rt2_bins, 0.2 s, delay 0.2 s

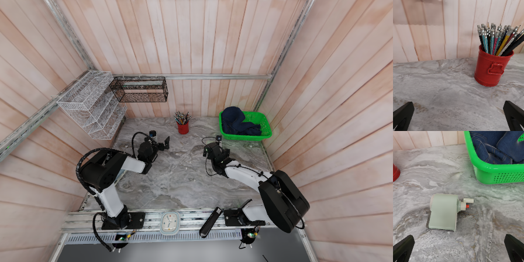R 353 -192 109, 79 -11 -60, -15 -99 -2, 108. L 453 171 113, 96 -22 -18, -22 -98 3, 107. Camera -46 -59 799, 62 -1 -78, -2 -100 0

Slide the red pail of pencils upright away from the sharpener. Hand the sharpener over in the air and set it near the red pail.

0 127 134 126 128 133 128 0 135 116 128 128 125 121 1
